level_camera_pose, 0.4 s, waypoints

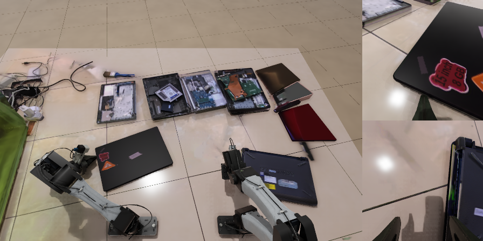R 250 883 332, 19 86 46, 98 -19 -5, 61. L -448 934 412, 63 47 61, 72 -9 -68, 0. Camera 948, 0 82 57, 100 0 0
R562721333519586546598481495061 L388734353563547561572491432000

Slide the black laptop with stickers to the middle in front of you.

R562721333520586547598481494062 L397733354569545556568485428000
